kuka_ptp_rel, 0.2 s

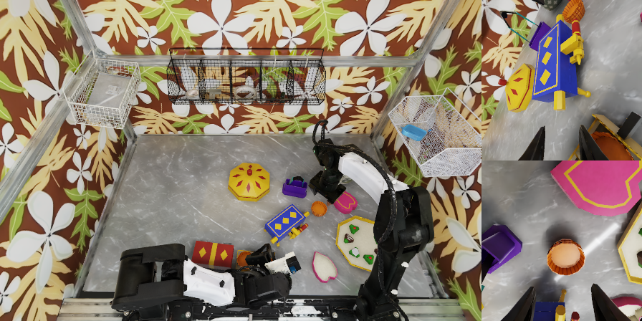R joints 12 108 87 -67 2 59, 349 -229 94, 2 -4 -100, -73 -68 1, 53. L joints -84 97 37 14 -53 14, 167 -29 75, 83 -34 -44, -56 -42 -72, 34. Camera -117 59 888, 63 0 -78, 0 -100 0

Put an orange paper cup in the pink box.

R: PTP_REL {A1 -0.51, A2 0.47, A3 -1.33, A4 0.62, A5 -0.09, A6 0.29}
R: GRIP(44.6)
L: GRIP(34.2)
